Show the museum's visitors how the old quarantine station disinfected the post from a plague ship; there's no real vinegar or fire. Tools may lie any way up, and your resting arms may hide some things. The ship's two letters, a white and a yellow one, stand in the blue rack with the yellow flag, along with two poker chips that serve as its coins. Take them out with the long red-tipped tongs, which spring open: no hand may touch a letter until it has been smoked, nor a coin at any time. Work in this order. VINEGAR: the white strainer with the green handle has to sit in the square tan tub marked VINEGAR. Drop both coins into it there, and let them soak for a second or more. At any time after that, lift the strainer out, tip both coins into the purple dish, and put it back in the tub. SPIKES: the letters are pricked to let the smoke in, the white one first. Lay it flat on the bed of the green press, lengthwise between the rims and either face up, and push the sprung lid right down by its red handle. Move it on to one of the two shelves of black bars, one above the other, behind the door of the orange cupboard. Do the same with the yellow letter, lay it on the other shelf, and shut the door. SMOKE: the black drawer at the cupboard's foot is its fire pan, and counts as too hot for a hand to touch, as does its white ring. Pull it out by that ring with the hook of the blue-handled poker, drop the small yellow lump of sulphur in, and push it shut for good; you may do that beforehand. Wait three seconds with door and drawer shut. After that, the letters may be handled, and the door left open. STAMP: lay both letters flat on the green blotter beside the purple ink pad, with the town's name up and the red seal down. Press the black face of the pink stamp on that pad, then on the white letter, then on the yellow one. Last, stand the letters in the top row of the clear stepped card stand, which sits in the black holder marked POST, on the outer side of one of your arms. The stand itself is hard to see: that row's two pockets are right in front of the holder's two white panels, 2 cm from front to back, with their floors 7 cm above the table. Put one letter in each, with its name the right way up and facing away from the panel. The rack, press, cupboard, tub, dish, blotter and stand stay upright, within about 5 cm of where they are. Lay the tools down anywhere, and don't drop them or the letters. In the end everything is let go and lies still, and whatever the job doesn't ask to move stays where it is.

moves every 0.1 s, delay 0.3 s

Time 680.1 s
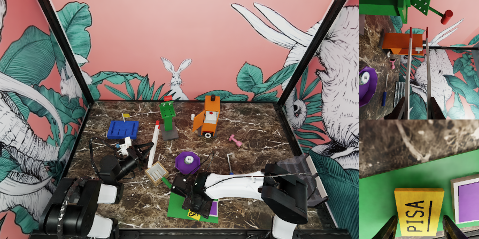C550 R518721312499600500593500463061 L474674361574496567494400501032

hold
R501485500
R502470500
R502471500
R499464503501498500500
R499462506503498500500
R500467506503498499500
R508473514508495499500
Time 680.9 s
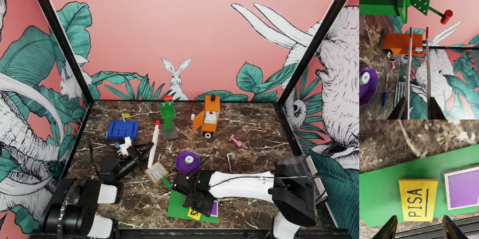C550 R518714312497600500593503463061 L474674361574496567494400500032

R516481521513493497500
R519485530519491497492
R519489535524490498492
R519491539526489498491
R517489542528489498495
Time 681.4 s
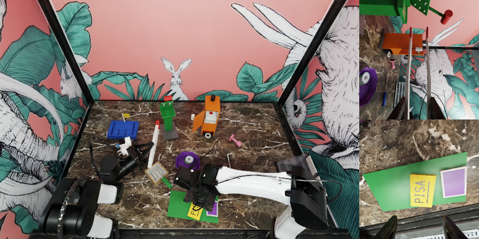C550 R519703317495599509594508467057 L474674361574496567494400500032

R515486544529488499493
R514485545530488499495
R513484543529488499493 L509492491498498500500
R511483543529489500495 L519485483497496501500
R506485536524491500500 L520482481497495501500
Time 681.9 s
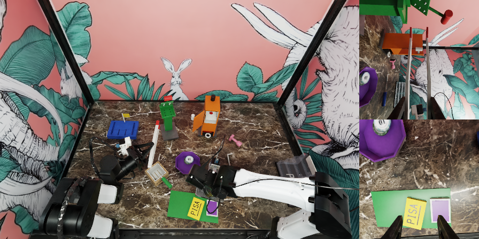C550 R528700327493594533597514480046 L474674361574496567494400500032

R503485533522492500495 L518482484498495501500
R501484531521492500495 L516492491494494501500
R504485531521493500500 L520491490495496500500
R502485527518494500500 L515487493498496500500
R503482530521493501495 L519482499501495499500
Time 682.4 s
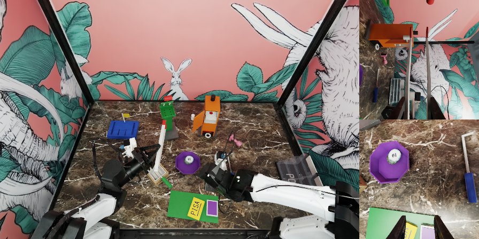C550 R534697337488583554598517496037 L483665352575493566494400497032

R505480533524492501495 L527480503503494498500
R505482530521494501500 L526480504504495497500
R502478530522493501495 L524489510504494497500
R499476531522492502495 L523492516504494496500
R503478530523492502500 L529494517505495495500
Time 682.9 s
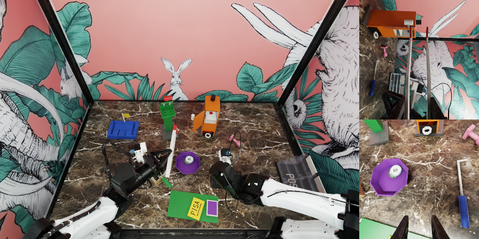C550 R539695345482571568598516508031 L497666346577498564496400502032

R502475530523491503495 L533489517507497494500
R498473530524490504495 L533484519509496492500
R497471530524489505500 L534481520510496491500
R496470529524488504495 L535483520510496491500
R496469529525487504495 L536486520509496491500
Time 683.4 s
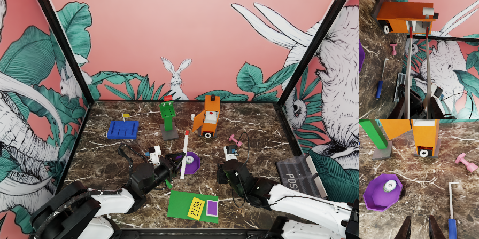C550 R544693353479559578598513517023 L507676350575505566501400507032

R495467529526487504500 L536489519508496491500
R492471522521489504500 L524484514508497492500
R493471521522489504500 L523487513507498493500
R496469522523489504500 L526491514506498494500
R502470524525490503500 L536499515504499495500
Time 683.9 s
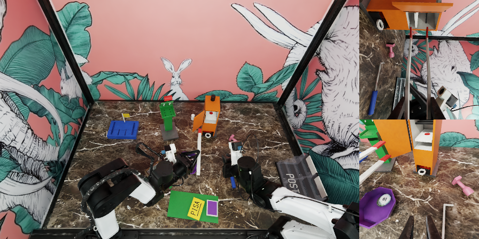C550 R548690361471543585596509528017 L522681356574502567499400504032

R507472528526490503492 L532503520502500497500
R509471529527491503492 L523500525502500497500
R505470523524492503500 L513494522502500497500
R496467513521493503500 L508494523
R491465506518494503500 L505495522
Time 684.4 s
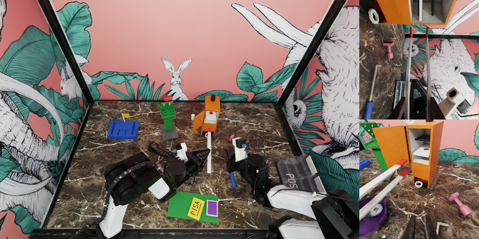C550 R553690369464529589593505536012 L533686362575500567498400502032

R492472504514495503500 L505495523
R495480503510497502500 L505496517
R496484503508498501500 L504496514
R496486502507498501500 L504496512
R498487503507499501500 L504495513
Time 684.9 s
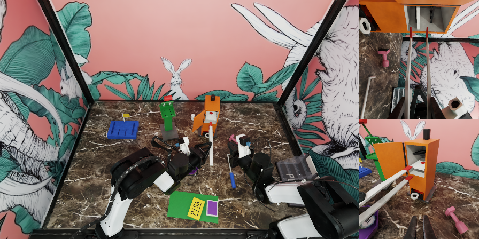C550 R554685373460517590591502540010 L535685370574498568496400501032

R499489503506499501500 L503495514500500498500
R499491502504500501500 L503495513
R499493501503500501500 L503495513
R500495501 L502495511
R501497501 L502495508
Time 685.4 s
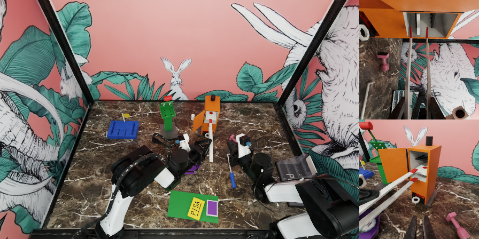C550 R553683374458513590591501542010 L535685374574498568496400501032

L503495506
L503495505
L503494505
L503494505
L502495504
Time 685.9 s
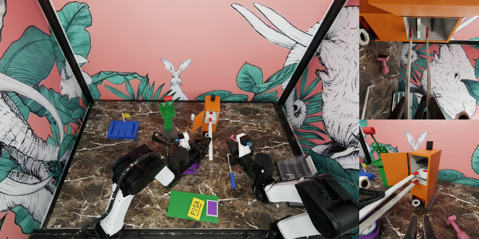C550 R553682374458511590590500543010 L535686375574498568497400501032

L501497503
hold
hold
hold
hold
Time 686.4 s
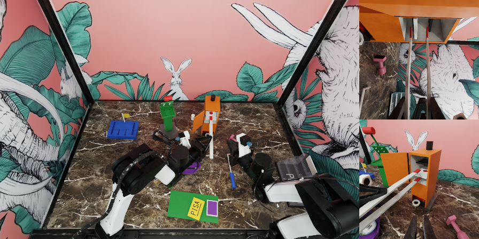C550 R553682374458511590590500543010 L536684377574497567495400501032

L501500503502500499500
L501500506
L501500506503501499500
L500497506503501498500
L500496505503501498500
L501496505503500498500
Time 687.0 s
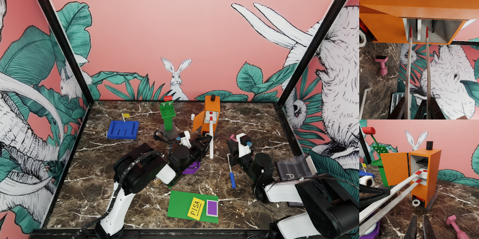C550 R553682374458511590590500543010 L536686378574498567495400502032

L501496504503500498500
L501495503503500498500
L500494501503500498500
L499494500
L499494500
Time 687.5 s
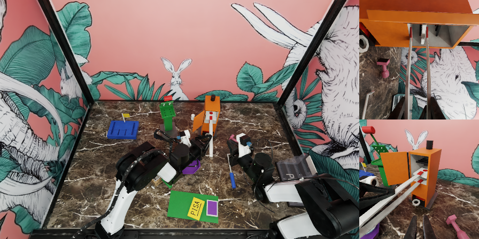C550 R553682374458511590590500543010 L537687380574498567495400502032

L499494500
L499494500
L499495500
L499495499
L500497499
hold
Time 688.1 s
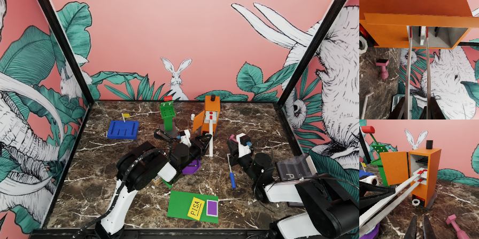C550 R553682374458511590591500543010 L536687381574496567494400501032

hold
hold
hold
R500499497498494495505 L500501500500500501477
R500500494496487491505 L500501500500500501477
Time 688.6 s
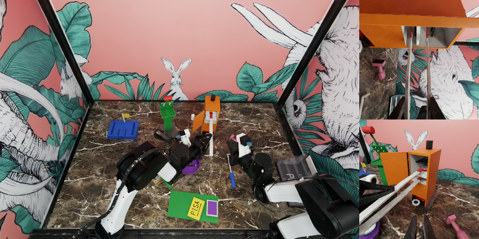C550 R553682374458511590591500542010 L536686381574494567493400499032

R499500490495481487508 L500501500500500501487
R494507487492477484506 L500501499499500501488
R490517483488474483509 L500501500499500501488
R489522480486473482506
R490523478486472482508
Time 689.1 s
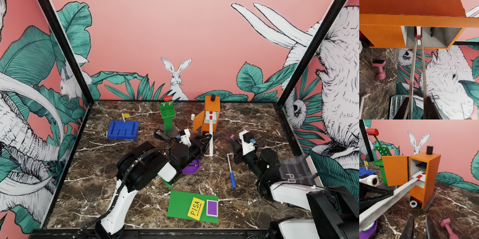C550 R555677374453513587587494548018 L536686381574494567493400499022

R490523476486472482506
R491522474486472483509 L499495496
R492521473486472484506 L498489492
R493521471486472484509 L496487481499499500490
R494522471485473484506 L493485472500498498490
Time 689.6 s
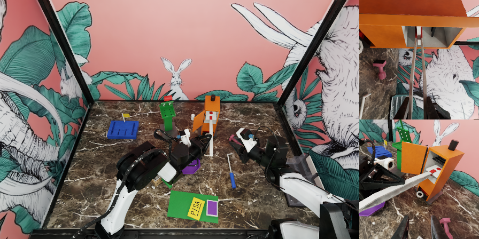C550 R555678372437532571569481570031 L536686381574495567494400499022

R494525469483473485508 L494486466501498498490
R496524467483473485506 L495487464502498497490
R497523466483473486509 L494487465502498496490
R497521465483474486506 L493487466502498496490
R497519464483474487509 L492488467502497496490
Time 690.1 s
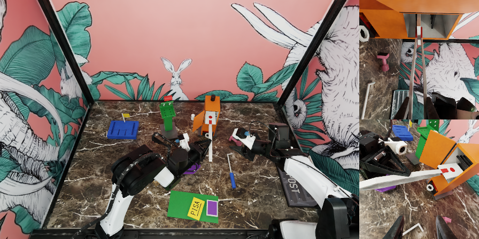C550 R554678368430555547539474588046 L535685371575498567497400501022

R498518464482475486506 L492486467502497496490
R500517465482476485509 L492484467502497496490
R500517464482475485506 L492483467501496498490
R501516463482477486508 L492473468501496498490
R502515463482479487506 L492465469501496499490
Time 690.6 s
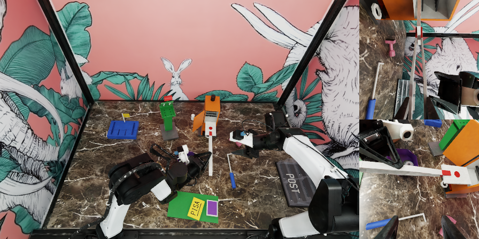C550 R554680364433570525512477597059 L534688358575501566499400503022

R502514465483482489500 L492467475500496500490
R502513466483482488506 L482476477497494503490
R502512467482481487506 L472489478493492506490
R502511470483484489500 L473500484493492507490
R502510472484490493500 L468508489491490508490
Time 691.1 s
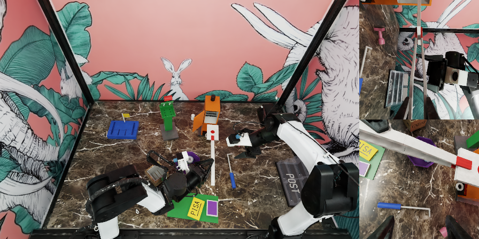C550 R554681360445583504483484597071 L532673343574497567495400501022

R503510473486495496500 L462519494490489510490
R501509476487497498500 L454525492488488512490
R500508478487497499500 L465519495491490509490
R499507479487498500500 L466520494491490509490
R499507481488498500500 L462525493490490511490
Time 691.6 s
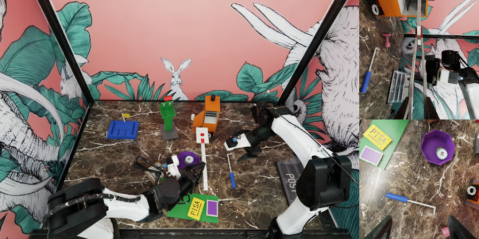C550 R555682357453588495471490595074 L522671338569506572502400507022

R499504485491499500500 L453527491488489512490
R499502489494500501500 L462521494491490509490
R499500493497500501500 L462524494490489510490
R499500496 L461530493489489513490
R498501498 L457528492489489513490
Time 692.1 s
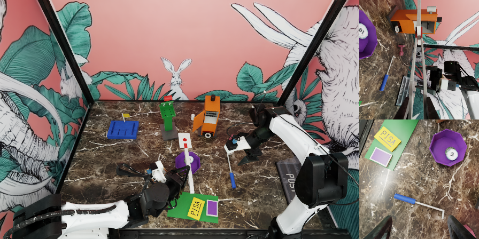C550 R555684353454588486468499595074 L508672335560516578507401515022

R499501499 L461524494491490511490
L466523495491491511490
L471522495492492511490
L474517496494493509490
L478510497495494507490
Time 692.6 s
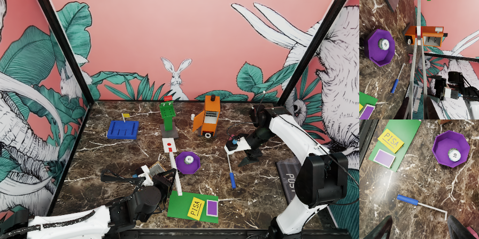C550 R555684352454587484468500595074 L496675333551527582512404525022

L481506498496494505490
L484503499497494504490
L485500500498494503490
L486498500498494502490
L486497500498495502490
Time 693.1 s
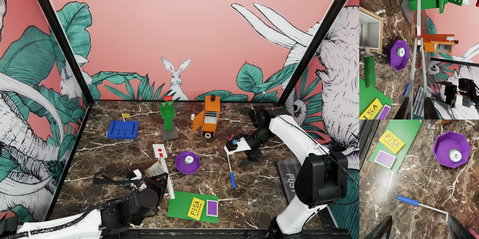C550 R555684352454587484468501595074 L488681331544537581519407532022

L489497500499495502490
L492497501500496501490
L494498502500496501490
L495497502500496500490
L495497502500496500490
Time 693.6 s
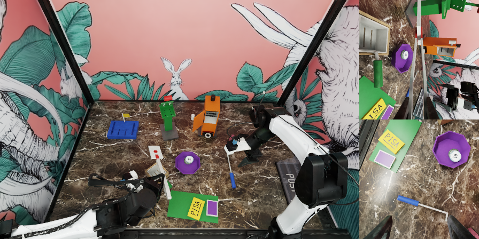C550 R555684352453587484468501595074 L485680330542539582520408534022

L495497502500496500490
L497497502
L498498501
hold
hold
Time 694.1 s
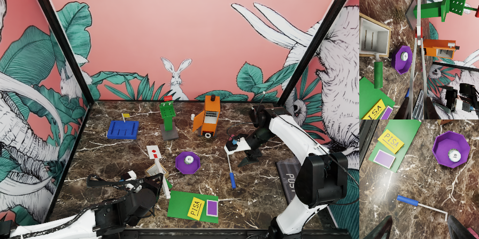C550 R555684352453587484468500595074 L484679331540539583518408535022

hold
hold
hold
hold
L501500500509509519490
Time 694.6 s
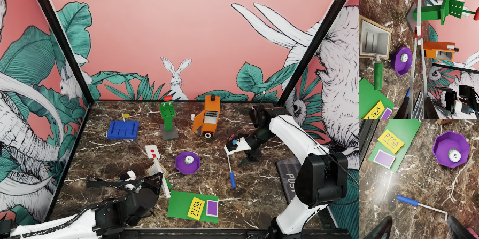C550 R555684352453587484468500595074 L483679331539539583518408535022

L501500500517518537490
L500500500524525553490
L500500500528529560490
L500500500530530564490
L500500500531531566490
L500500500531532567490
L500500500532532568490
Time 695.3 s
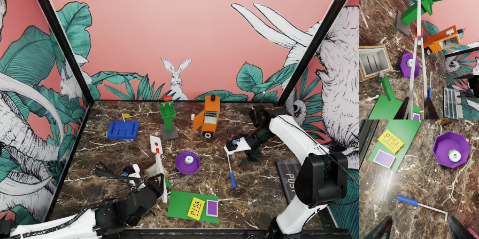C550 R555684352453587484468500595074 L483680331539540583563423507022

L500500500532532568490
L500500500532532568490
L500500500532532568490
L500500500532532568490
L500500500532532568490
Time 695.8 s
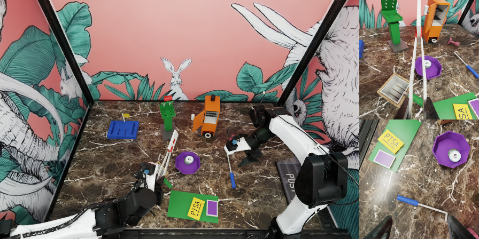C550 R555684352453587484468500595074 L483681330538541583590505456022

L500500500532531567490
L500500500532531567490
L500500500531531567490
L500500500531531567490
L501500500531531566490
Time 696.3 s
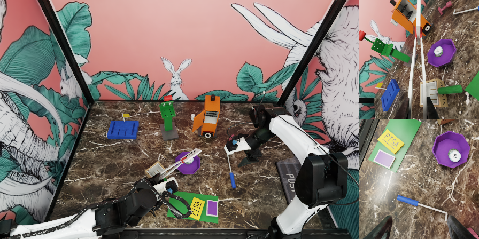C550 R555684352453587484468500595074 L482681331538541583541573446022

R485499502500501501500 L502499510523523548490
R470498505501503501500 L502499520514515530490
R459498507501504502500 L504498527507508514490
R454497507501505502500 L508495518504507504490
R454496508500505503500 L513492507503508498490
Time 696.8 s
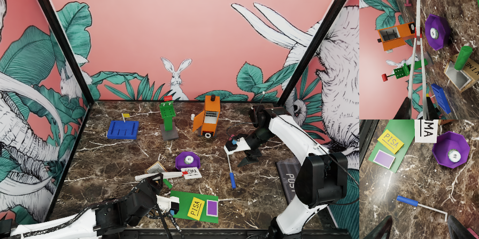C550 R553684352454587484468500595074 L480681333535541584461588473022

R457496509500505503500 L513490501503508496490
R455496511500505503500 L511489500503505494490
R453498512500504502500 L509490500502504494490
R456499511500504502500 L508491500502503494490
R459501511501504502500 L506493501502502495490
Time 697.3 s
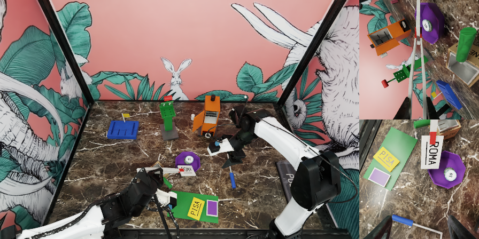C550 R537683350453587485467499595074 L480683338532544584448582477022

R465503511502504501500 L504495501501501496490
R468504512502503501500 L501499500
R474504513502503501500 L500501500
R482507511502503500500 L498502500
R487509509 L498503500
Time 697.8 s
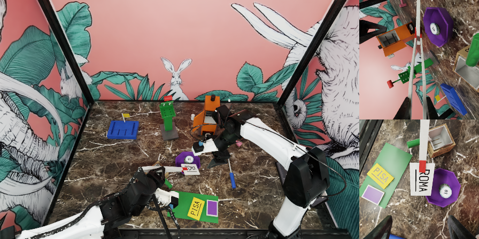C550 R523684350452586484468499595074 L482681338537541583451585480022

R489510506501502499500 L498503500
R492513504 L499503500
R494516502499501498500 L499503500
R495518502499501497500 L499503500
R494518502499501497500 L499503500
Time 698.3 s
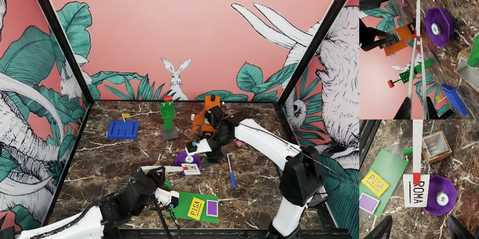C550 R517684350450585485468498595074 L482680338538540583452585481022

R494516502 L499503500
R495514503 L499503500
R497511505 L499503500
R497510505 L499503500
R497510505 L499503500
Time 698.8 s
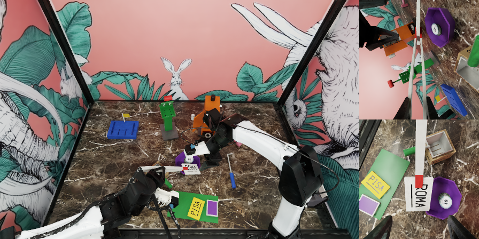C550 R517687349451586484468499595074 L482680338538540583452586480022

R498508504 L499503500
R498505503 L499502500
R499501502
hold
hold
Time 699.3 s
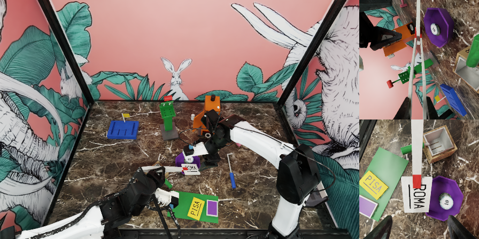C550 R516690350453587484469500595074 L482681338537541583452585480022

hold
R497507497498499502500
R494514495496498504500
R494514495496498504500
R492514493496498504500
R490511494497498504500
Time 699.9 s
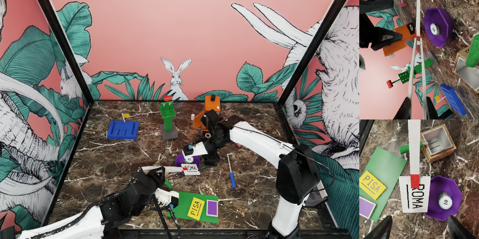C550 R516691350453587484469500595074 L482681338537541583452585480022

R489510493497499504500
R490510494497499503500
R492508494497500503500
R492506495498500503500
R493506494498500503500
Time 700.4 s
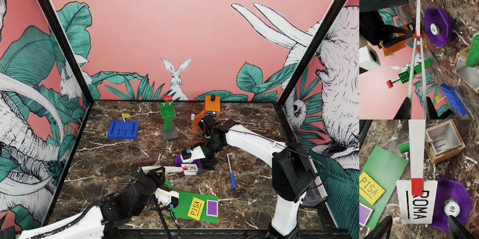C550 R514697349452586481468503595074 L482681338537541583452585480022

R494506495498499502500
R495507496
R496505497
R497502497
R498500496
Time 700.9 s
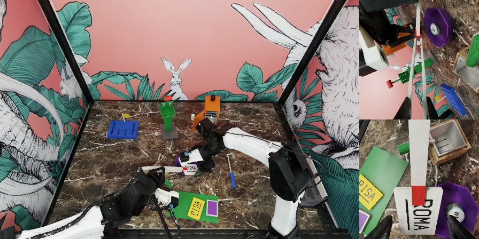C550 R512700348452586481468503595074 L482681338537541583452585480022

R498500496
R499500496
R499500496
R499499496498500501467
R499499497499500501467
R499499498500500501483
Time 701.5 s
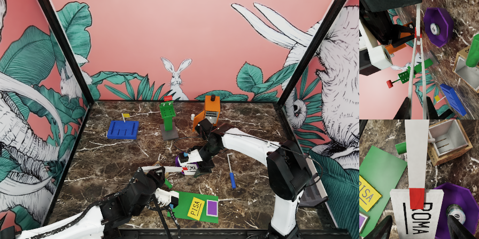C550 R512701348452586481467503594074 L482681338537541583452585480022

R499499498500500500493
R500498499500500500493
R500497499500500500493
R500498499
R500498499
